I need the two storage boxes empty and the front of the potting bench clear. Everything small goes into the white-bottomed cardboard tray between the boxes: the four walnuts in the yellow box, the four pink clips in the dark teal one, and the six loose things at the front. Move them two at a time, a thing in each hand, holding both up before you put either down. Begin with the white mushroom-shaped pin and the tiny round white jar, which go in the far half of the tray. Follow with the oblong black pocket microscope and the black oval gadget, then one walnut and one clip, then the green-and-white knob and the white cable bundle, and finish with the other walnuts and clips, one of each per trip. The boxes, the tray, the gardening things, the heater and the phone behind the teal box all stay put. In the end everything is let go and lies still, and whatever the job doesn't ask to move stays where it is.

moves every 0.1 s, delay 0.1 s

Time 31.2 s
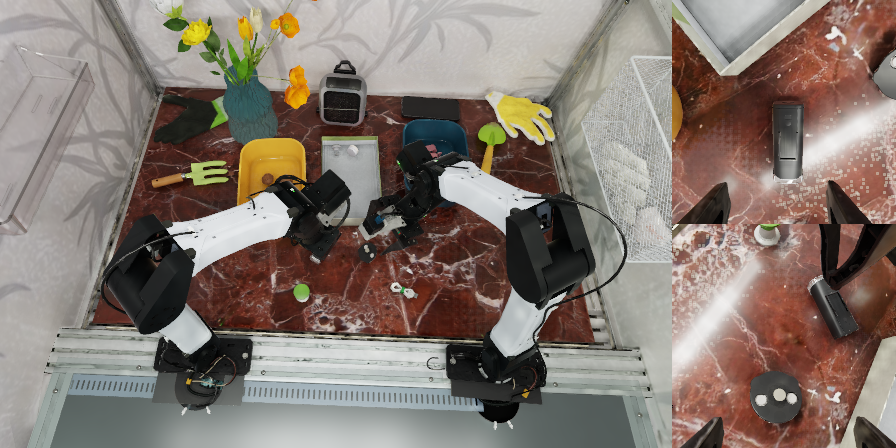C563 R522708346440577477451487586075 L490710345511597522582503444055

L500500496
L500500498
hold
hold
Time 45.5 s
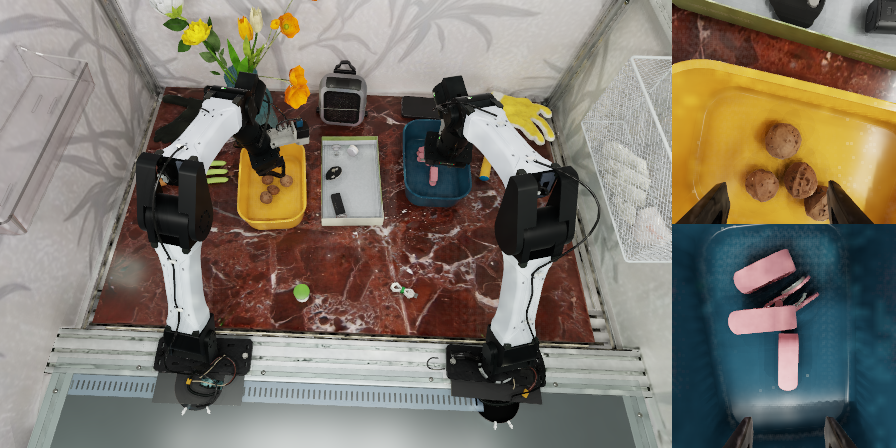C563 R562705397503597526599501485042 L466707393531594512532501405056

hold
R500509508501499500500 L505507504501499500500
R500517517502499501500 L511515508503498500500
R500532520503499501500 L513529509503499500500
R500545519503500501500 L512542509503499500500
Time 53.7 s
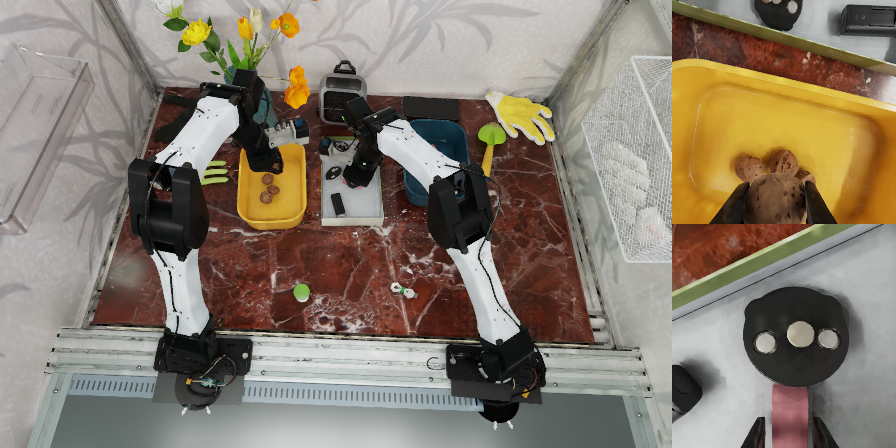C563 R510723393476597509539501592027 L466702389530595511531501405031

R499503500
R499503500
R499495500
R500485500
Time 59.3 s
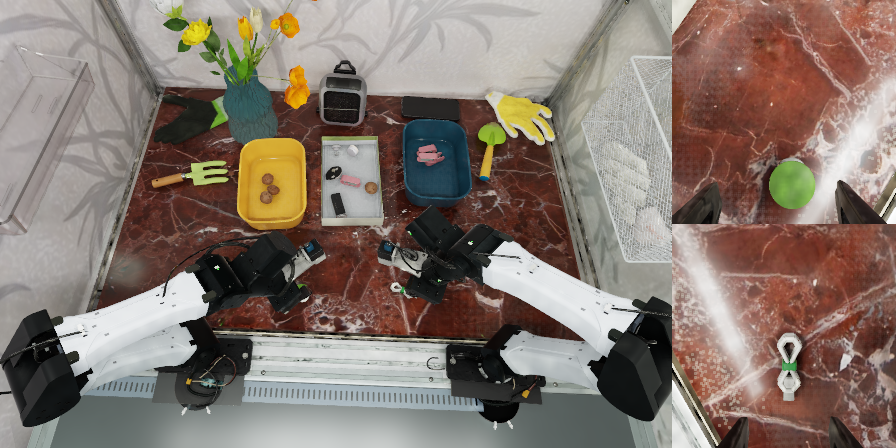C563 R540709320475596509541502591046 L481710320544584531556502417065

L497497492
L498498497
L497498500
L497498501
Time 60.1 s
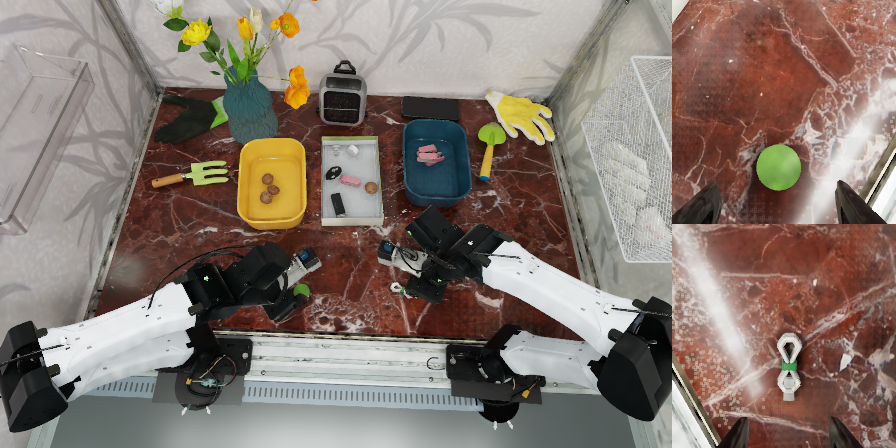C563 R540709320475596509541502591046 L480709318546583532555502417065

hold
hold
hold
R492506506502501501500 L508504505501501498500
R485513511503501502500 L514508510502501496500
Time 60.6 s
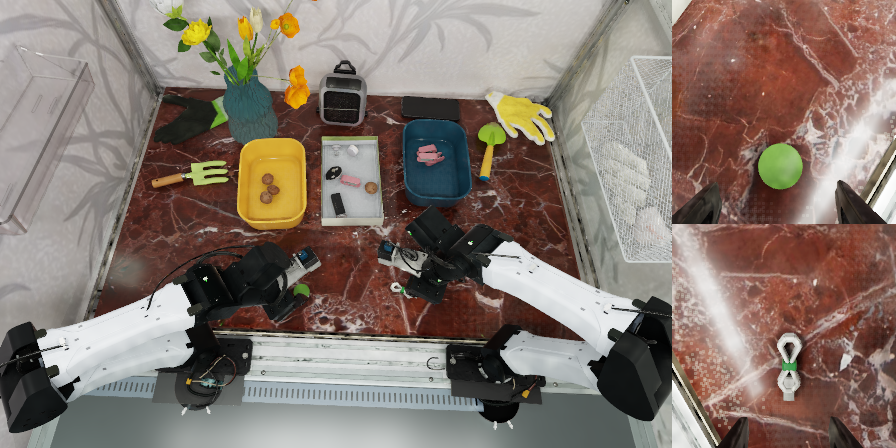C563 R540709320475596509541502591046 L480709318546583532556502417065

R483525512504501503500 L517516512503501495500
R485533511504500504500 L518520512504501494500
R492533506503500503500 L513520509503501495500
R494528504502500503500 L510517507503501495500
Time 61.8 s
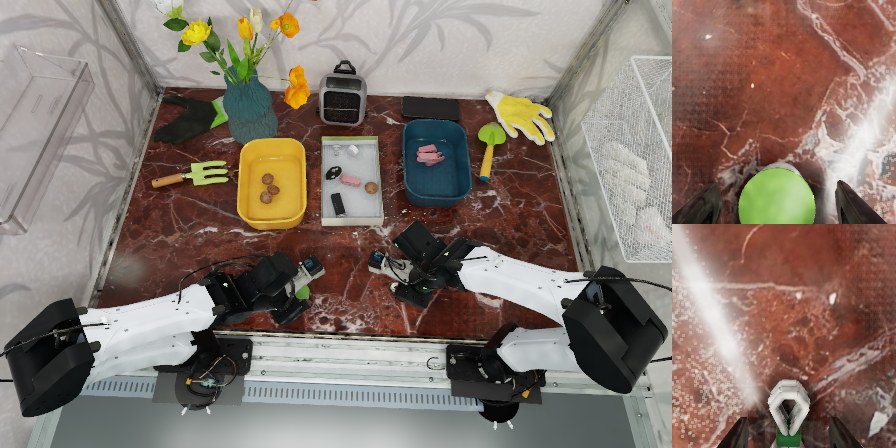C563 R537725322475596510541501591046 L481723319545583532556502417065

L503499502
L503499501
L502499500
hold
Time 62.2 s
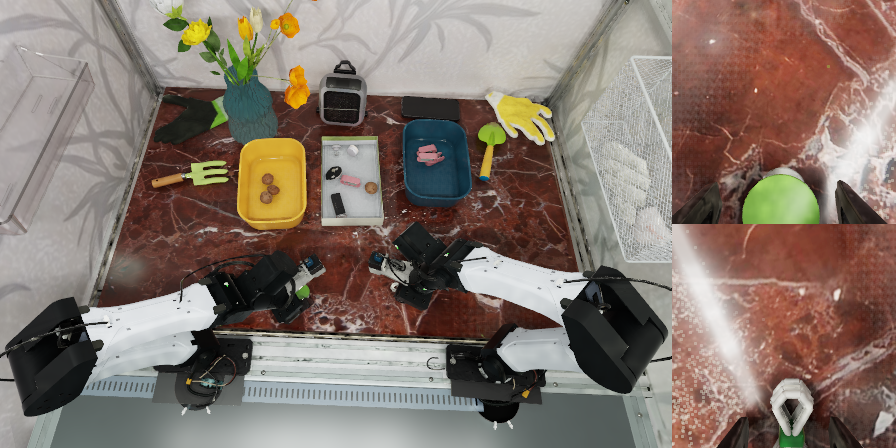C563 R537725321475596510541501591046 L482723320546583533556502417065

hold
hold
R500500500500500500460 L500500500500500500460
R500500500500500500460 L500500500500500500460
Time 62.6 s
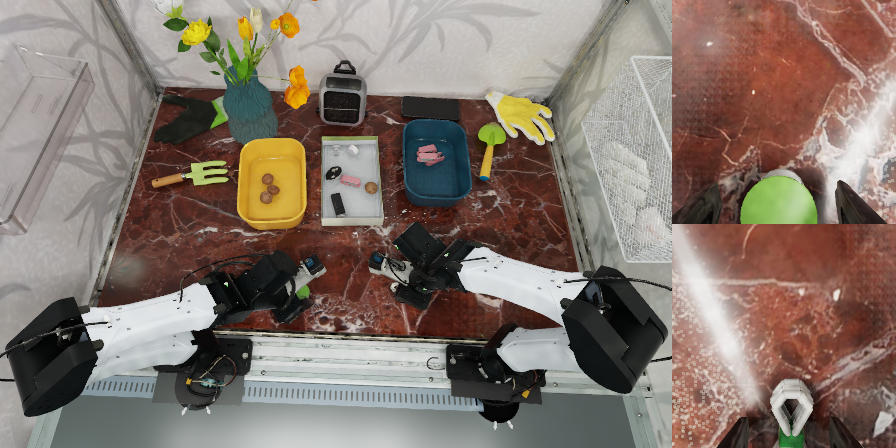C563 R537725321475596510541501591037 L482723320546583532555502417055

R500500500500500500473 L500500500500499500460
R500500500500500500486 L500500500500499500467
R500500500500500500486 L500500500500499500467
R500500500500500500486 L500500500500500500467
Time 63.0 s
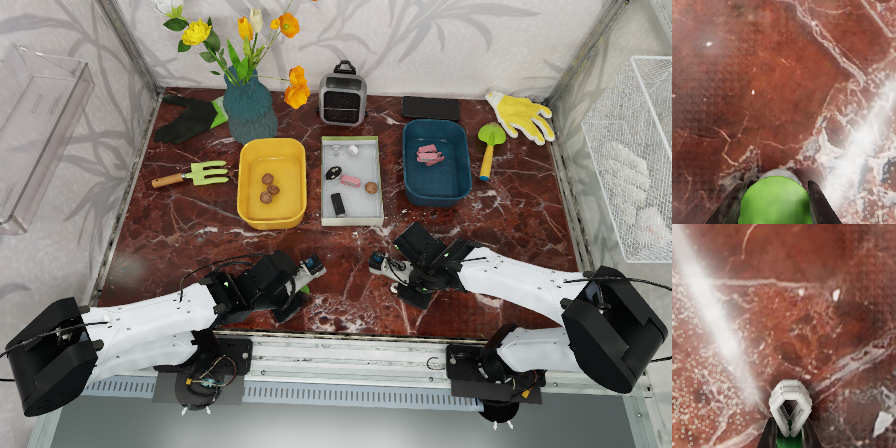C563 R537725321475596510541501591015 L482723320546583532555502417034

R500490500 L500491500
R500481500 L500482500
R504464499499503498490 L497467497499499502490
R506449499499506498487 L494455496498499503490
R497442517500515498487 L493456494499499502490
R490444531500522498487 L489466491499499501490
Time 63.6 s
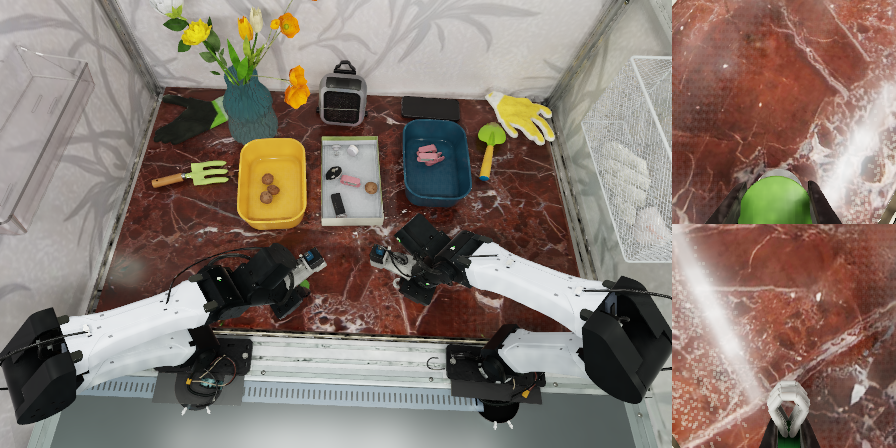C563 R537715322476596511544501590013 L483713320547582533555502417034

R479464552500527498490 L488486490498500503490
R472484564500529499490 L490495492497499503490
R473500568499530498490 L494498495498499503490
R473502569499529498490 L498495498
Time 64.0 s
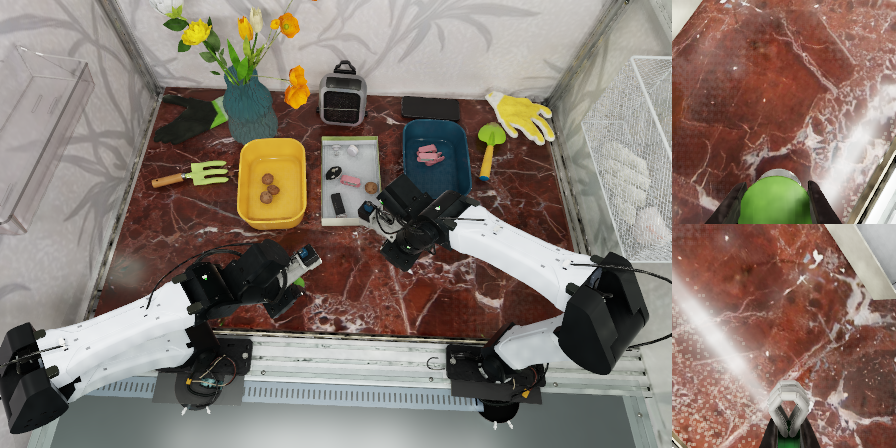C563 R528704338480597516563500577013 L480708318546582532555502417034

R473498567501527500490 L499493500
R474497564501524500490 L500493500
R479500555501521500490 L501493501
R482503549500519499490 L500496501
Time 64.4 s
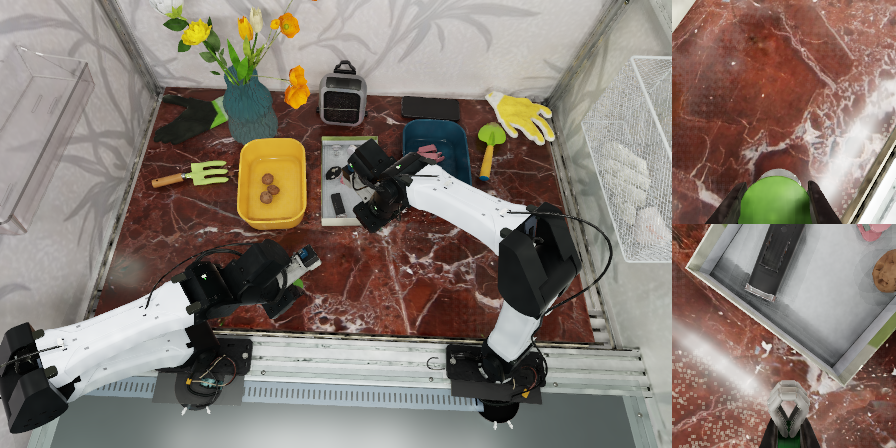C563 R517706359485597520580500560013 L480707318546583532555501417034

R488506539500516499490 L500498501
R491506534500513499490
R494504525500509500490
R494502521500505501490
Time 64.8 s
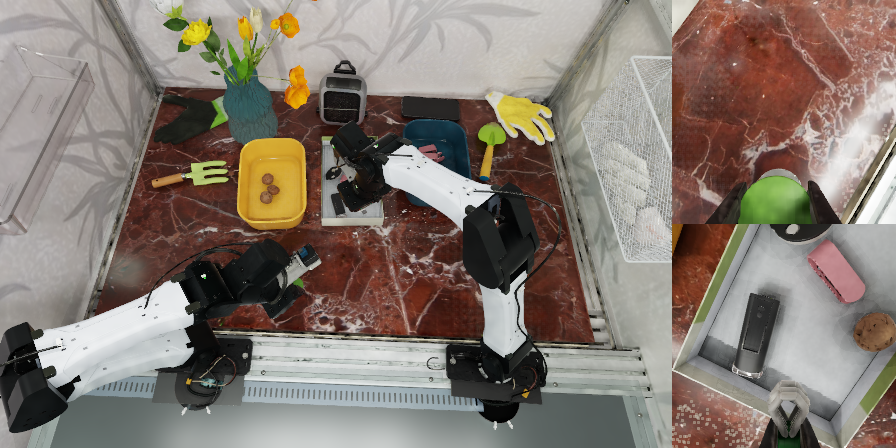C563 R511708371487597522587500549013 L480707318545583532556501417034

R498500514
R501499510
R503499507
R504499507
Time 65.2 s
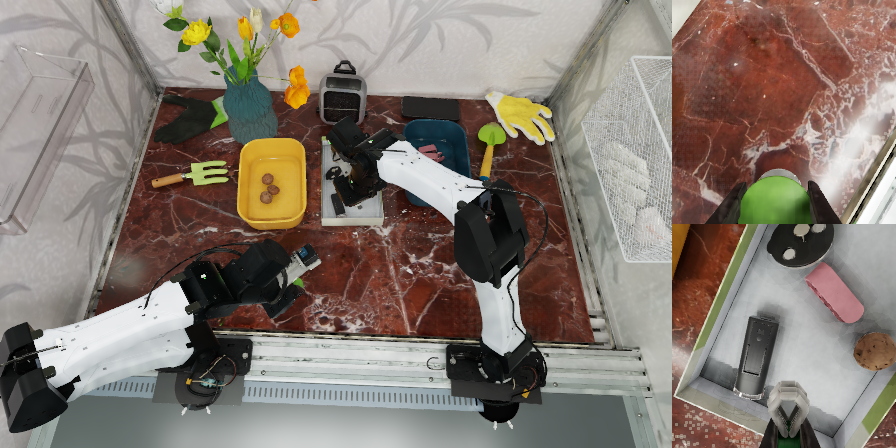C563 R509709374487597523588501547013 L480707318545583532556502417034

R503499507
R503499507
R502499506
R502501503
R500501500
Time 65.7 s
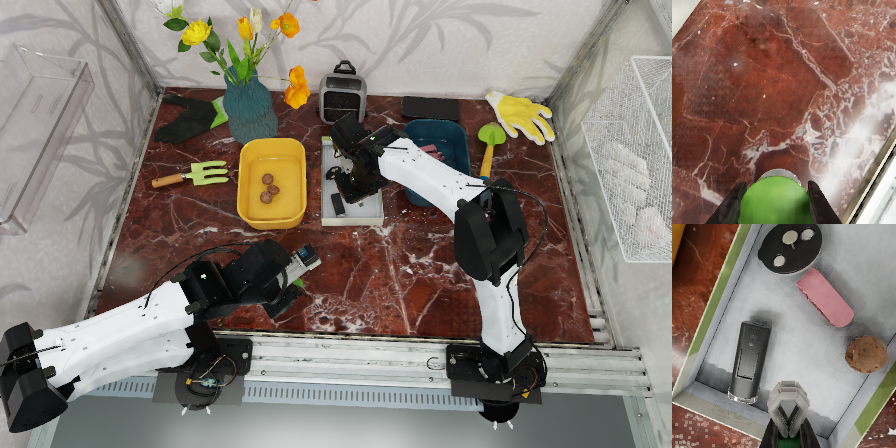C563 R510708376487596523589501546013 L480707318545583532556502417034

hold
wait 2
R499508500501502501490
R499516501502504501490
R498528501503504501490
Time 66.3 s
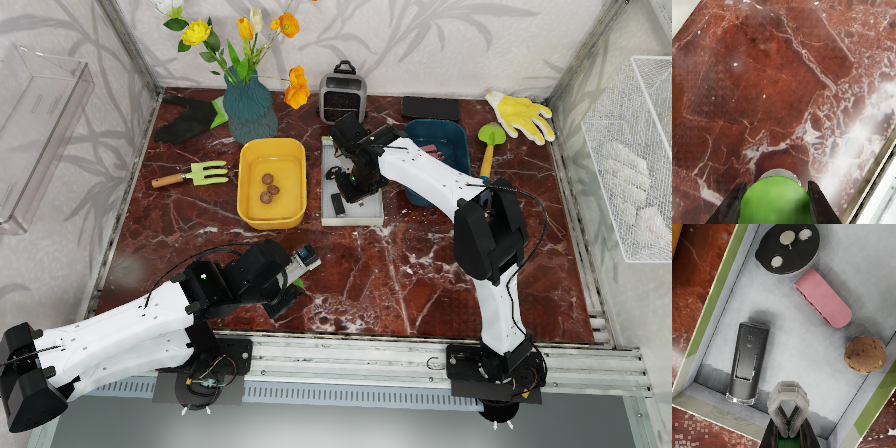C563 R510709376487596523589501545013 L480707318545583532556502417034

R497535502503504502490
R498534502503502501490
R498531502502500500490
R499523500
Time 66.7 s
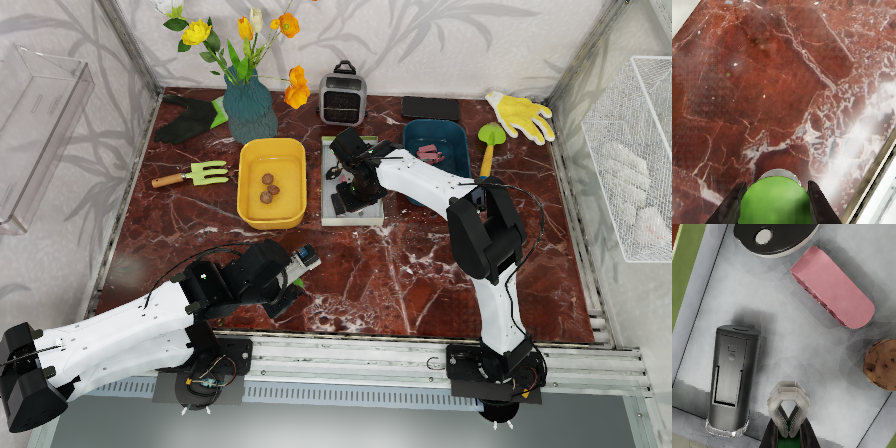C563 R510719375488597523591502541013 L480707318545583532556502417034

R501517498501499499490
R501510497501499499514
R501506498501499499511
R501505498501499499509
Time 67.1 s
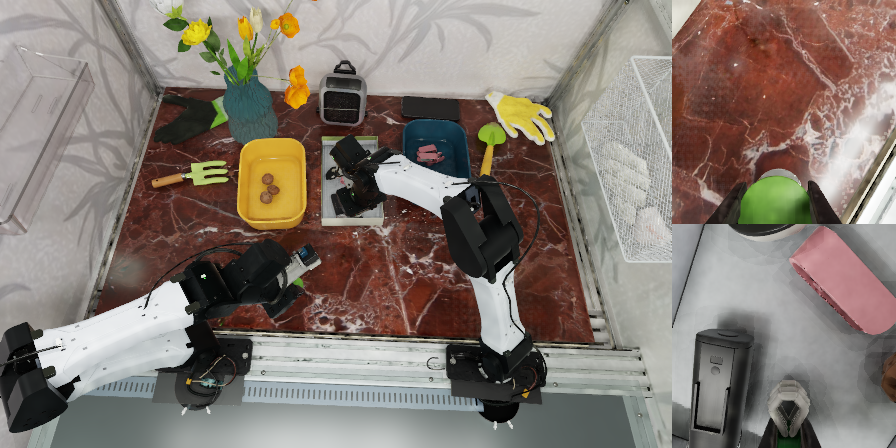C563 R510723375488597523591502541019 L480707318545583532556502417034

R501505498
R501505497
R502505497
R502497497
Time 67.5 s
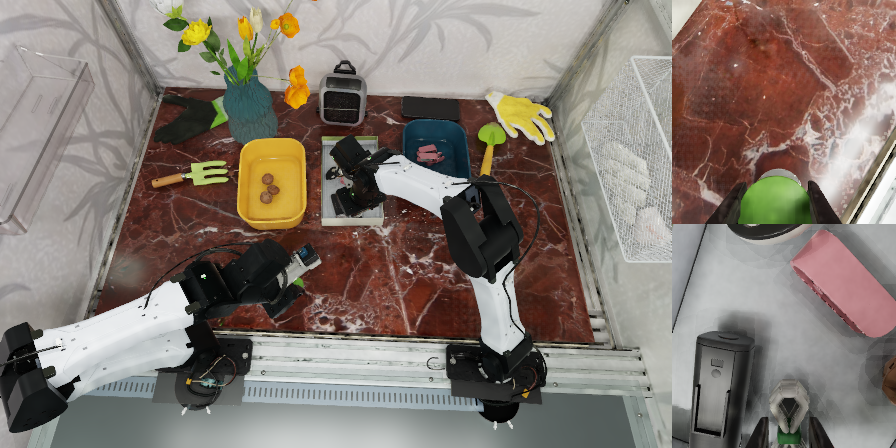C563 R510723375487596523591502541024 L480707318546583532556502417034

R500487498
R501471497499498499500 L504499509
R501456495498496499500 L508499518
R503437502502482502500 L519496532501504498490
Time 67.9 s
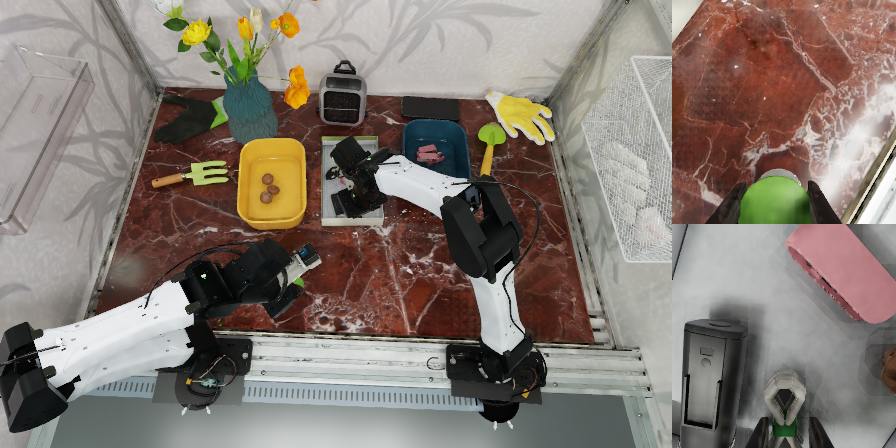C563 R511722374490597521591501542024 L480706319546583533556502417034

R506425505505468505500 L528494541502507496490
R520431516510457509500 L535492552503510495490
R534440531514453512500 L540491559503512494490
R548458536514453511500 L539488565503511493490
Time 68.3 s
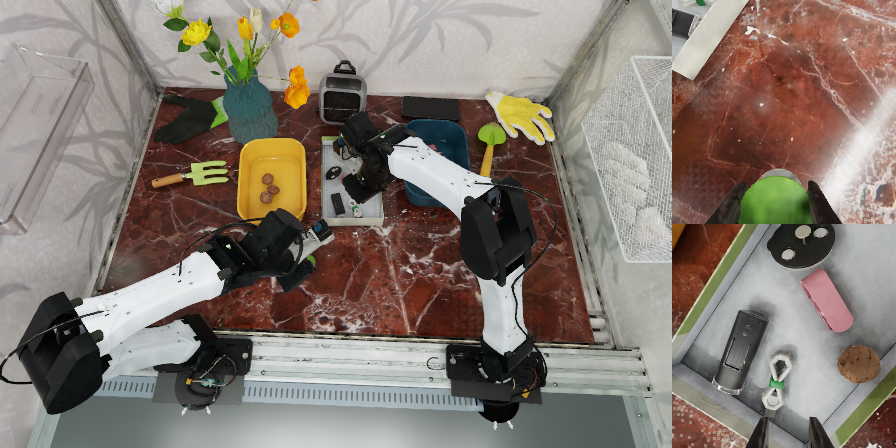C563 R515707378480596522577501564024 L487706333545583532556502417034

R553475533512453510500 L536491566502510494490
R551483529511453509519 L531496563501509496490
R548483528511454510519 L528500560499507498490
R543487530511458509511 L525502560497507499490
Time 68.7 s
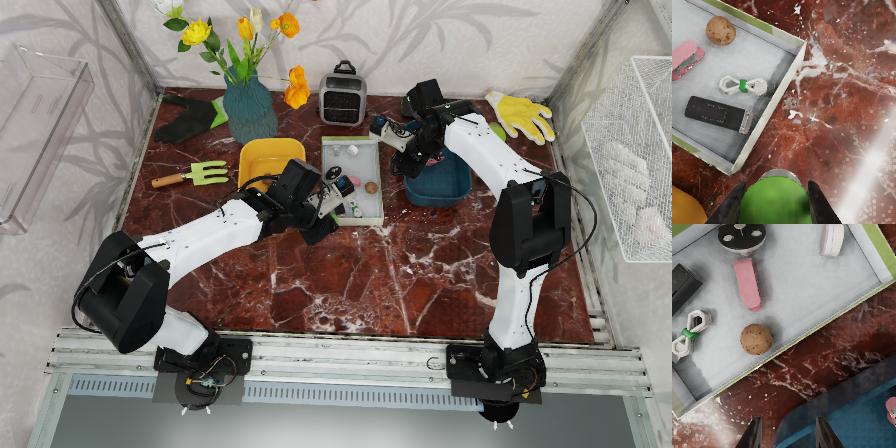C563 R537700390466591522549497587037 L499703356550580532552502415034

R540493529510462509500 L523503560496506499490
R533503523507467508500 L520506559495506500490
R528507519506471507500 L517510555493506501490
R520509512505477507500 L516514553491506502490
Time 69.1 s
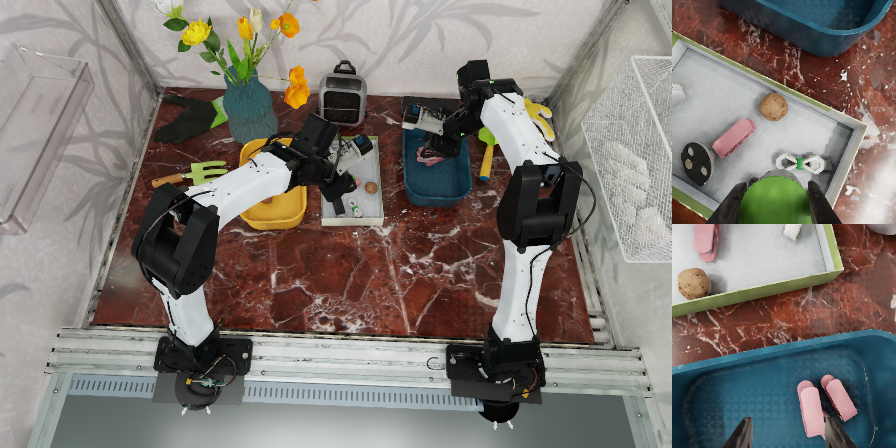C563 R555701404456588520521488597042 L509700380553578533550503413034

R516509508503481506500 L514516551490505502490
R512505506502488505500 L515517554491505501490
R510501508502493503500 L515519556493505501490
R505498502500496503500 L514530551497504499490
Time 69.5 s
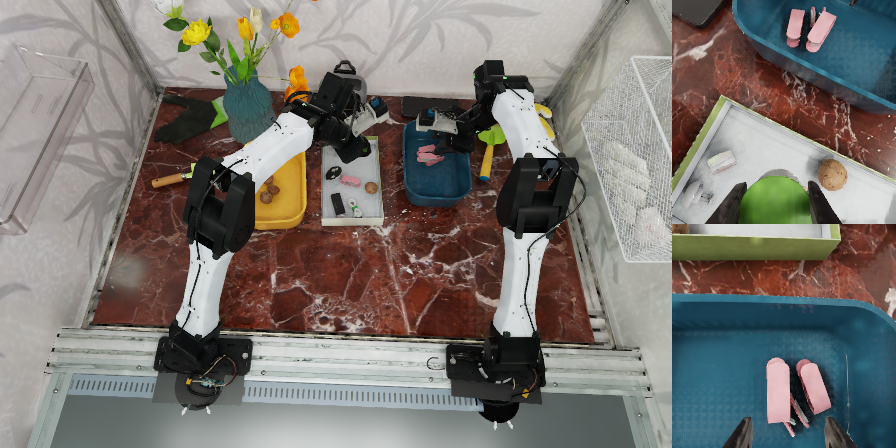C563 R562706409453586517507484599042 L518698404555577533548503412034

R501495499500497504500 L511542543499503498490
R498494496499498504500 L503557521496502500490
R498494495499499504500 L499562511496501501490
R498494495498499504500 L495558500495501501490
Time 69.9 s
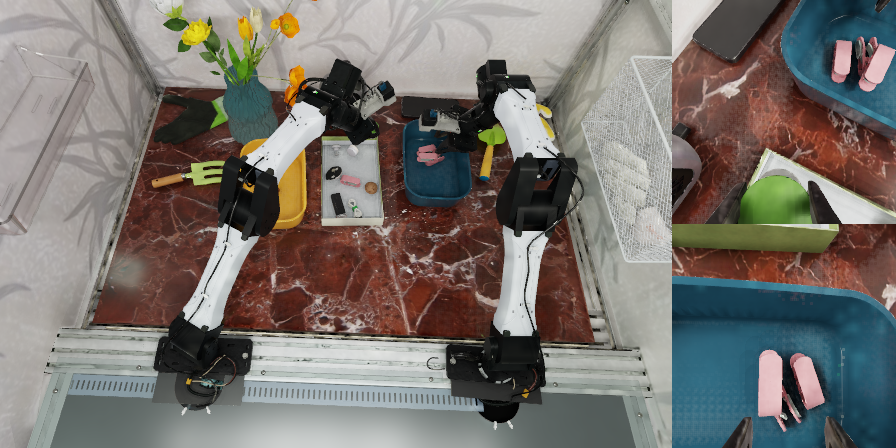C563 R564707410453586517505483598042 L523705419557574536548505412034

R498494495498499504500 L494553498495501501490
R498495496499499504500 L494543496495501501490
R498496498499500503500 L494534496495501501490
R499497499 L494529496495501501514
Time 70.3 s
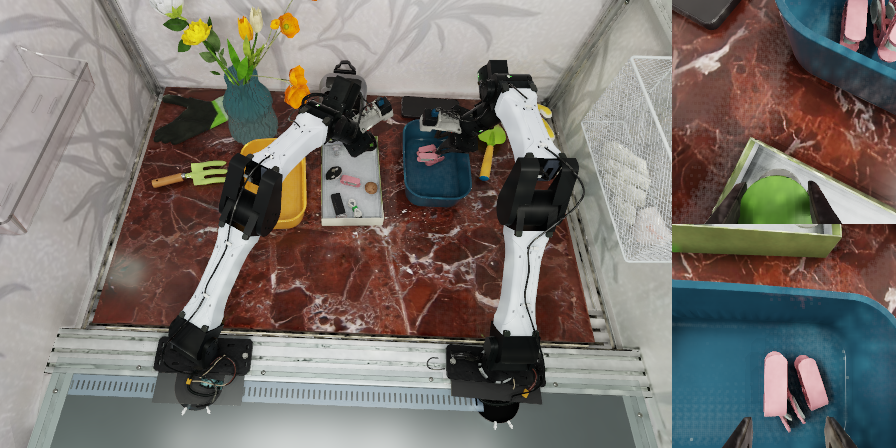C563 R563706409451586516504484599042 L523716418556576534548504412034

R499497499 L494527496495501501511
R499498501 L494526496495501501510
L493527495494501501500
L493527494494501502500
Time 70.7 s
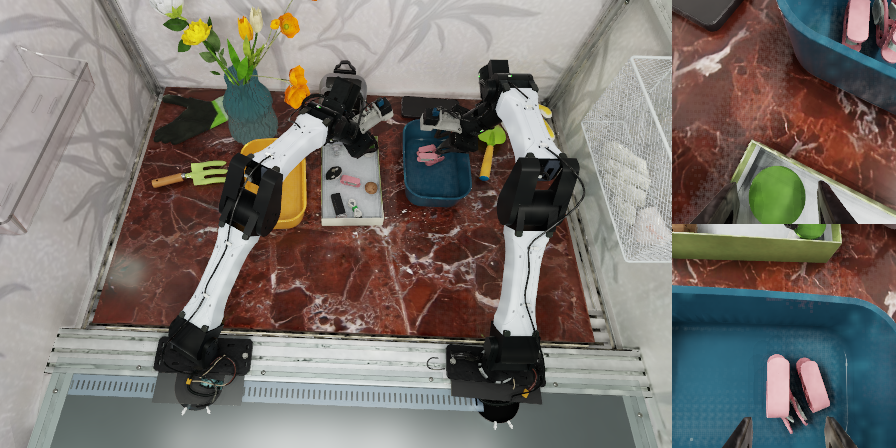C563 R563705409449585515505485599042 L523716418556575534548504412045

L493527494494501502500
R500502500 L494515495494501502500
R500502500 L496500495496501501500
R500502500 L496476494496499501500
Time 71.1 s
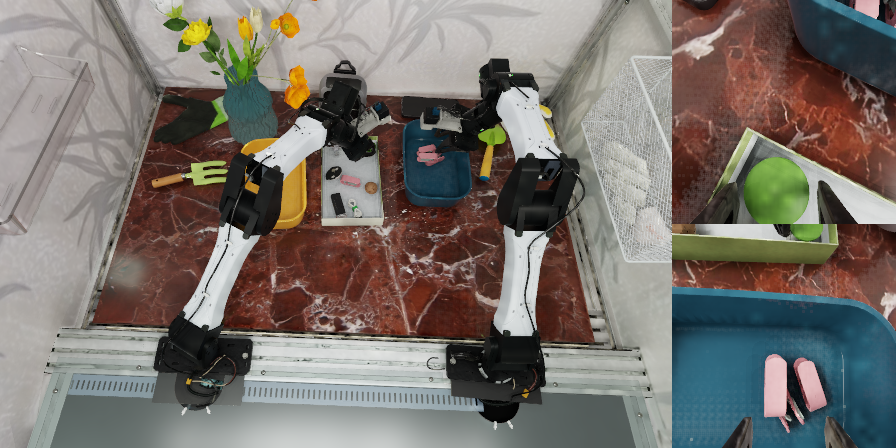C563 R563705409449585516505484599042 L521722417554578531548501412045

R500502500 L496454495498498501500
R500502500 L489433494497485501500
R500502500 L480425490495473503500
L465437474492463504500
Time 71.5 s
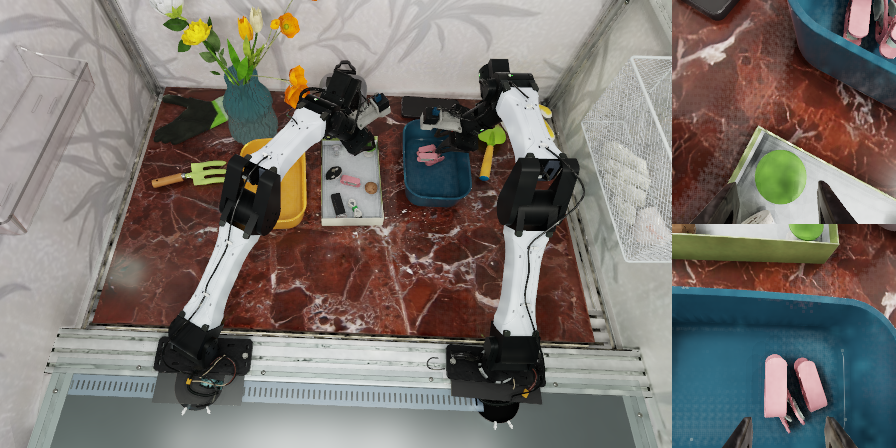C563 R563705409449585516505484599042 L520713417552579532553500415045

L458439463494458502500
L450453446494457503500
L449465444496458502500
L444480448495459503511
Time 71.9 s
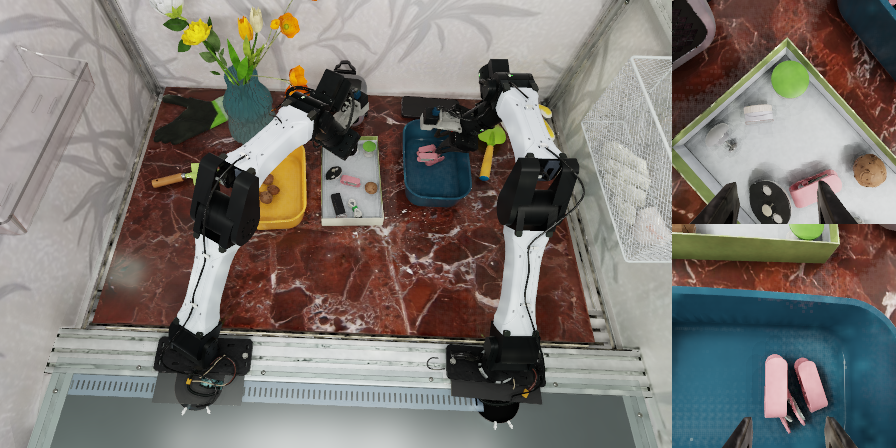C563 R563705409449585516505485599042 L505704403532588536579496439045

L438491450493460504511
L433493462492461505506
L427493469492462506500
L425492482493464506500
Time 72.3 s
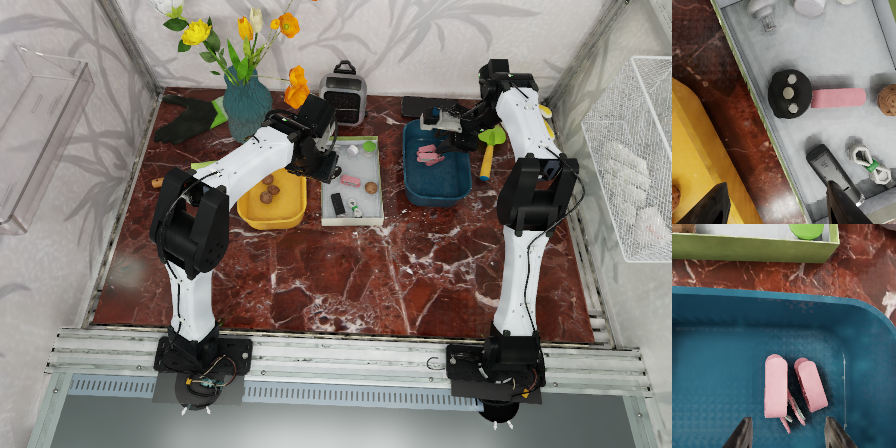C563 R563705409449585516505485599042 L488705387515593533595495470055

L427494488493467506500
L439496497494471506500
L448497503495475506500
L460497508495480506500
